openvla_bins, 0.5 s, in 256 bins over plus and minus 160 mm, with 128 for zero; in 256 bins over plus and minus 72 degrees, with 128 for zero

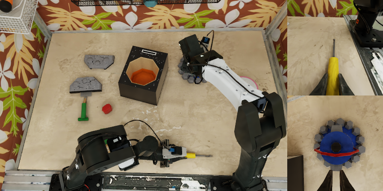R 217 -121 867, 22 -12 97, 93 34 -17, 13. L 159 237 814, 96 14 23, -4 92 -40, 20. Camera 866, -5 -40 -91

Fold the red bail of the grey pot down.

136 105 138 129 129 124 34 128 129 128 128 128 128 144
